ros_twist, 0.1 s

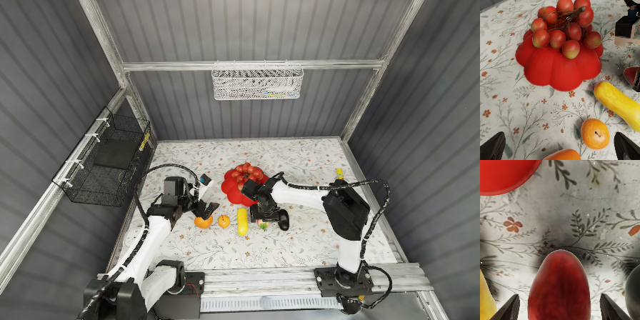R 222 -32 36, 0 1 -100, 0 -100 -1, 72. L 272 192 150, 54 -55 -64, -71 -70 0, 95. Camera -131 68 860, 65 -1 -76, -3 -100 -1

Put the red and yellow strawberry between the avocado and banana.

right_twist: {linear: {x: 0.002, y: 0.009, z: 0.161}, angular: {x: 0.00, y: 0.00, z: 0.00}}
right_gripper: {position: 0.074}
left_twist: {linear: {x: 0.000, y: 0.000, z: 0.000}, angular: {x: 0.00, y: 0.00, z: 0.00}}
left_gripper: {position: 0.096}
